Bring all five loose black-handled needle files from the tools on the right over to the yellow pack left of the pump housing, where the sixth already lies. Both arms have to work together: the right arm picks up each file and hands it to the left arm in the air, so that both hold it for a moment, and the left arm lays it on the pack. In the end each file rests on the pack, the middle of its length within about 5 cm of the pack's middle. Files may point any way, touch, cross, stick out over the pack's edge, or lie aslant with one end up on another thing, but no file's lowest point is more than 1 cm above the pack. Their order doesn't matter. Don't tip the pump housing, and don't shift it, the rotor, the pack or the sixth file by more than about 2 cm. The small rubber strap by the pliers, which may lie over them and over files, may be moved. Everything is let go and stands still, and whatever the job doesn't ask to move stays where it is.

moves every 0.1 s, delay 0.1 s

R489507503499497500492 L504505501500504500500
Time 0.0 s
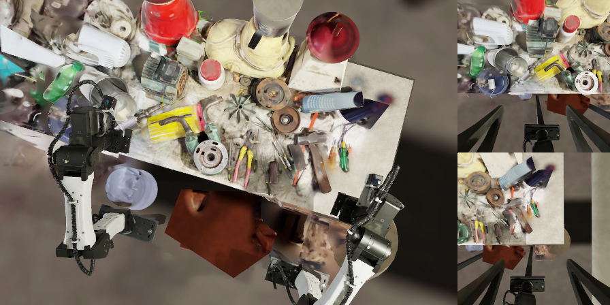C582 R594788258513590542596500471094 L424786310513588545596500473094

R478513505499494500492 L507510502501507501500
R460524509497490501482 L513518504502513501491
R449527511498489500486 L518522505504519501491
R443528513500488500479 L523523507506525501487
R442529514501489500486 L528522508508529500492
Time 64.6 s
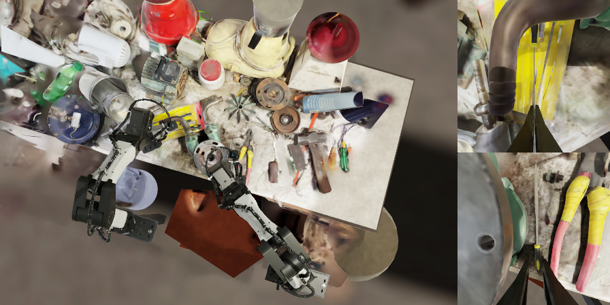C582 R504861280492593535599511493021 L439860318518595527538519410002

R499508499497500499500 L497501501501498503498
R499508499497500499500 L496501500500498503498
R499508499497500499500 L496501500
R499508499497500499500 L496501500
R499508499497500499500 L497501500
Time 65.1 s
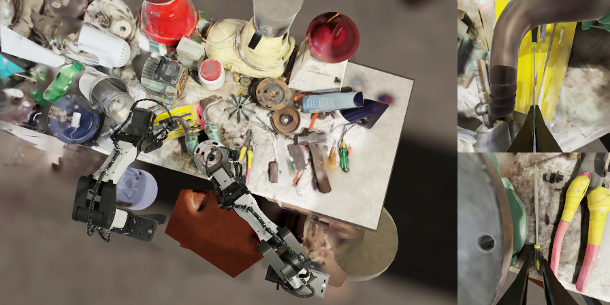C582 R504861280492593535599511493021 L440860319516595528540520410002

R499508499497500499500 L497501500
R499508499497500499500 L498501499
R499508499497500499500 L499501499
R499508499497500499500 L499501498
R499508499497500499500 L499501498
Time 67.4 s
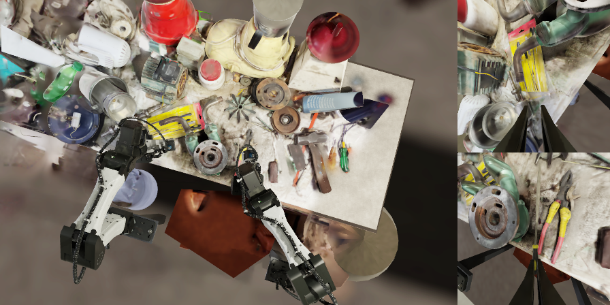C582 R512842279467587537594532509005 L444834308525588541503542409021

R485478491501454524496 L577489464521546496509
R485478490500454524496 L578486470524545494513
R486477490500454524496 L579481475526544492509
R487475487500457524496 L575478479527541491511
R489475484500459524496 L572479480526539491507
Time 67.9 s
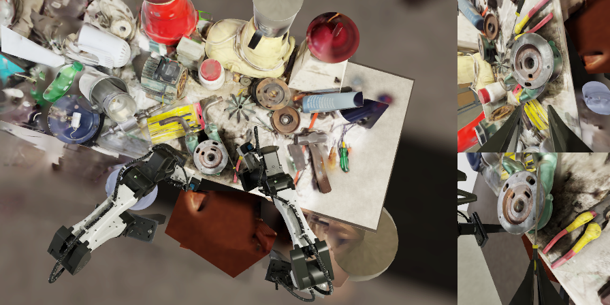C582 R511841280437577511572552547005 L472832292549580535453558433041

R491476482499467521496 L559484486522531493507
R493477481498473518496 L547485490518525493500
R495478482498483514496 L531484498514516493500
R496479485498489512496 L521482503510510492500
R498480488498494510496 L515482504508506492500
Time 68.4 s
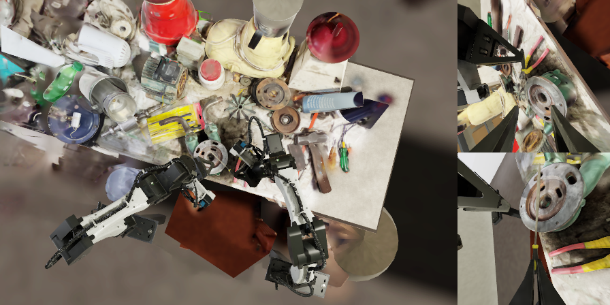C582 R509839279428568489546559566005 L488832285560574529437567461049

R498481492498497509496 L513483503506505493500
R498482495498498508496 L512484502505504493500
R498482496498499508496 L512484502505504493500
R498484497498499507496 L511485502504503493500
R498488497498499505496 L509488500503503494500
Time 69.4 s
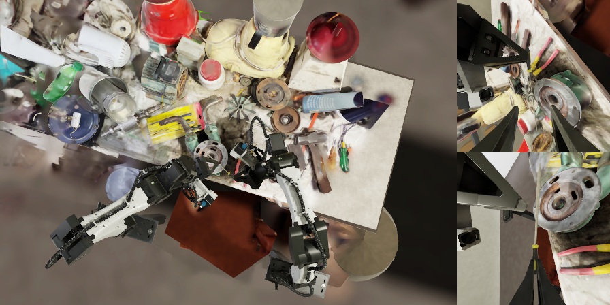C582 R509835276423561484537565567005 L492829286566569531439573469049

L500497501
L500497501
L500497501
L499498501
hold
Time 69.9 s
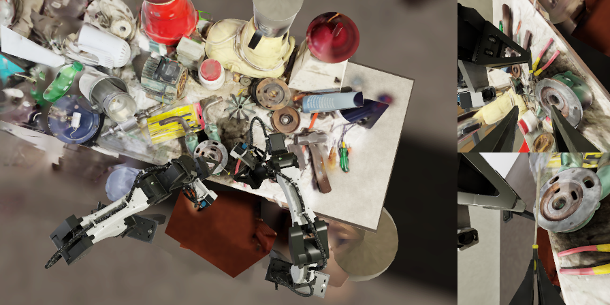C582 R509835276423561484537565567005 L492828286567568530439573470049

hold
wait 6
L496506512499496502500
L493511524497492504500
L491514532496490505500
L490519535495489506500
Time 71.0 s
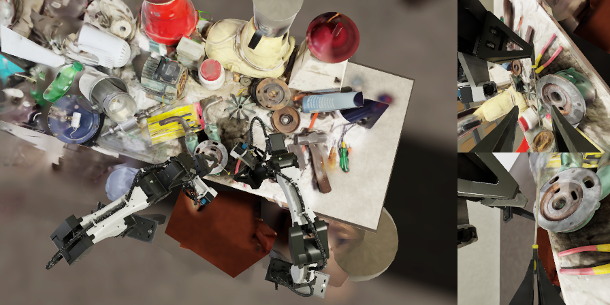C582 R509835276423561484537565567005 L492827290566568533440573468049

L492517522496493505485
L495513511497496504485
L497509503498498503491
L498508502498499502500
L498509502498499502500
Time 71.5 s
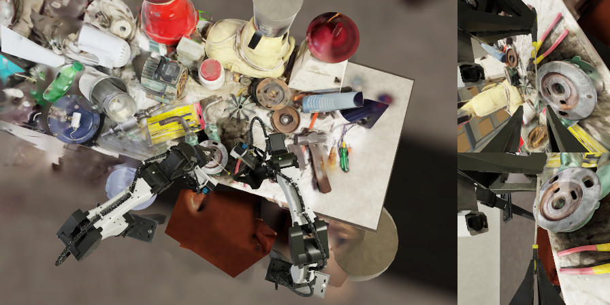C582 R509835276423561484538565566005 L490830296562570536441571462034

L498509502498499503500
L498508502498499502465
L498506502499499502465
L498502501500499501487
L498503500
L498503500
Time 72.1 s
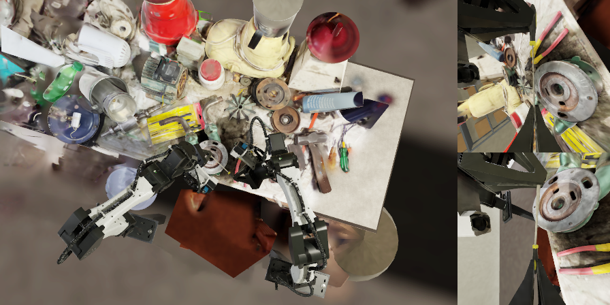C582 R509835277423562484538564567005 L490831297561571535441570460002

L498503500
L498503500
L498503500
L498503500
L498503500
R501500499500500500522 L498503500
R501500499500500500522 L498503500
R500500499500500500516 L498503500
L499501499
hold
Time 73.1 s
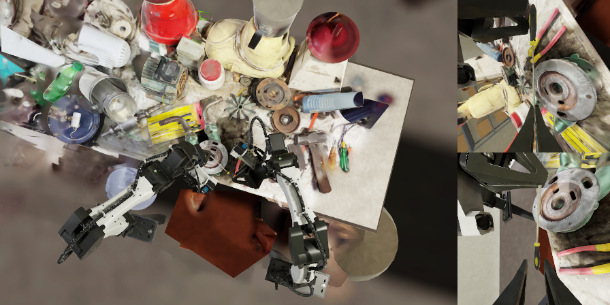C582 R509835277423562484538564567025 L489832297559572535439569461002

hold
R504497500
R507495500
R511491501 L485502501495488497498
R516488501500501499500 L469504503491478496498
R521484501500502497500 L447505504489467494498
R524482498499502494500 L434501504490462492498
R526482495499504490500 L427501503490459491498
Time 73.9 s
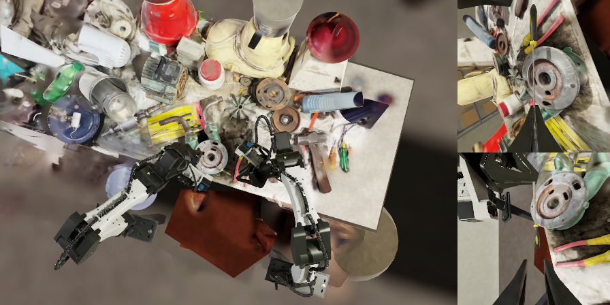C582 R513832278423563486540563567025 L479834298553574542450567445002

R528483493499505487500 L425503503489458491498
R529485491498507484507 L427504503489460491498
R530488491497509483507 L428505502489462491498
R530490492496510482506 L429504502490466491498
R531491492496511482500 L431504503491470491498
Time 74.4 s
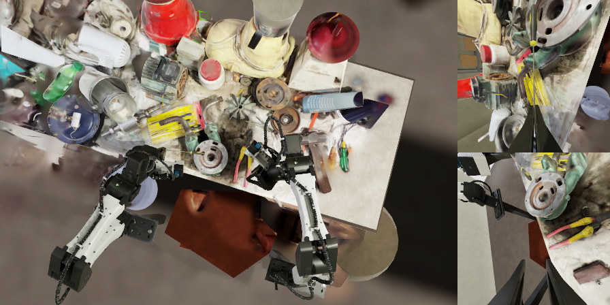C582 R522826277433574494553553566032 L448834302534573559495564423002

R530491492496511482500 L431504503493474491498
R529491493496511483500 L432504504494478491498
R527492494496510484500 L434514504490481492498
R525493494496509485500 L438524505485484491498
R523494494496508487505 L468540507478495489498
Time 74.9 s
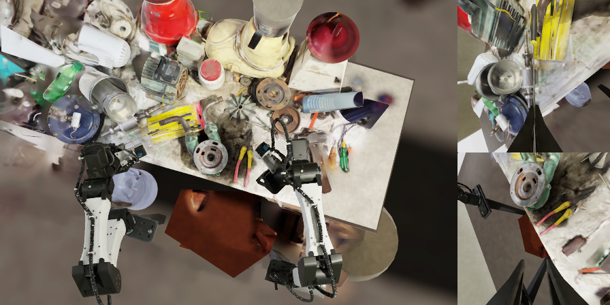C582 R530822276446584501567543561034 L416836305511576564534557425002

R521495494496508489505 L494545510476503487498
R518495495497507491500 L514536511482509488498
R515495495497506492500 L516523512488509490498
R512496496498505494500 L513506512496507493498
R509497497498504496500 L510496512501506495498
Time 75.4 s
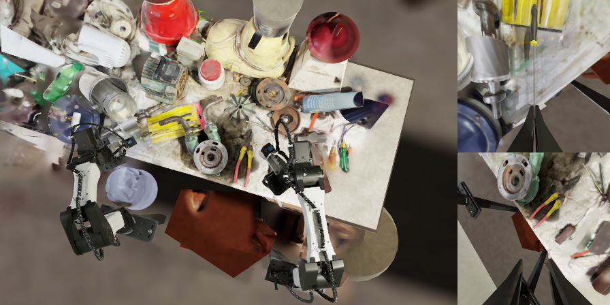C582 R536821275456590503576535555038 L407858304517593531545520413002

R507497497498503497500 L509492510503505496498
R506498498497503498500 L509492508503505496498
R506499498497502498500 L509492508503504496498
R505498498497502498500 L509493508503504496498
R505499498498502498500 L507494506502504497498
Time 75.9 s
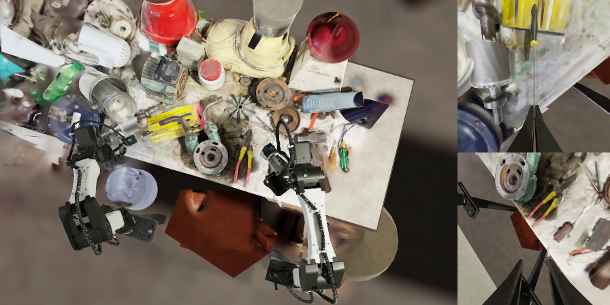C582 R537820274458591504577534554038 L407857306519593531544520412002

R503501498 L505497502501502498498
R502502499 L503499500
L502501499
hold
hold
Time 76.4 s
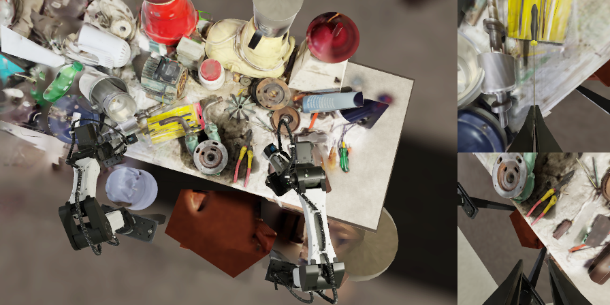C582 R538820274460591503578533552038 L409856308522592533542522412002

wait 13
L507503502
L515505506
L522506509
L522505512
L520503514501496501498
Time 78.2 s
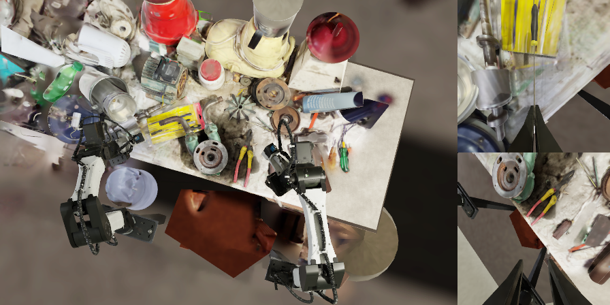C582 R538820274460591503579533552038 L416857309525592530539519410002

L519502517502495501498
L519500519502495502498
L519499521503495502498
L519496524504495502498
L518493529505495502498
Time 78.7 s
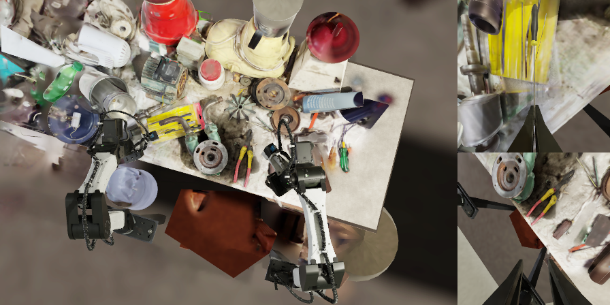C582 R538820274460591503579533552038 L427860310525593527539516409002

L519491531506495502498
L520491531506495502498
L516494527505495504498
L512496525503494506498
L505498522502494508498
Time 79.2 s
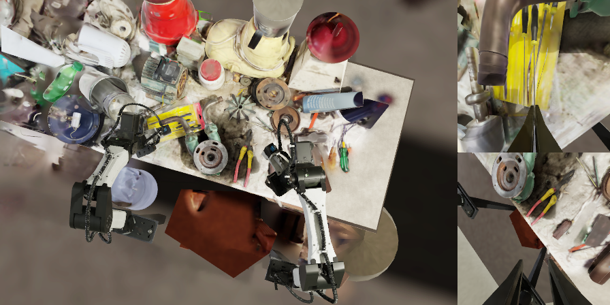C582 R538820274460591503579533552038 L437860315524593526539516409002

L500500519501494510498
L495500513501494509498
L494499509501495507498
L492498507502496505498
L492498507502497505498
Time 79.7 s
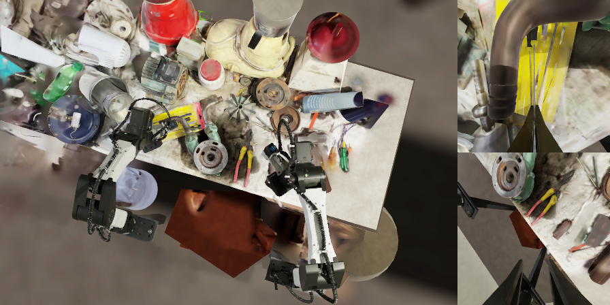C582 R538820274460591503579533552038 L440860319519594527540518410002

L492498507501497505514
L492498506501497505510
L494498506501497503507
L497498505
L500498503
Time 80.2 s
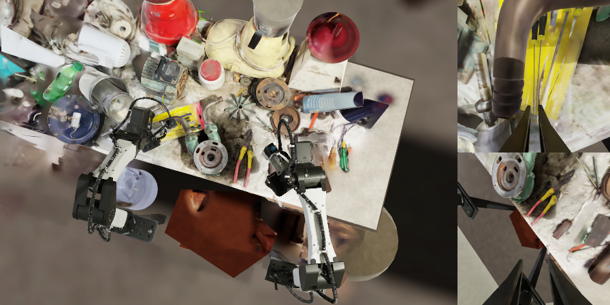C582 R538820274460591503579533552038 L437860320513595528542520411012

L501498502
L500487499503500498500
L499476497506500498500
L496457490505501498513
L493440484503501499513
L491435479500501499518
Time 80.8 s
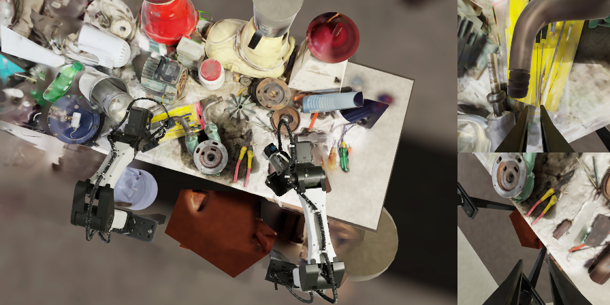C582 R538820274460591503579533552038 L437856319513594530542522412017

L490438477497501500511
L490454475495501500510
L492468474494502501505
L494483478494503501500
L496490484496503500500
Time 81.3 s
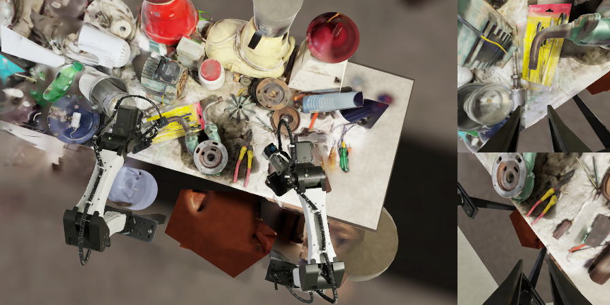C582 R538820274460591503579533552038 L434834316513594532544523413038

L498493490499503499500
L499493495501503499500
L500492497502503498500
L500492498503503498500
L501492499503502498500
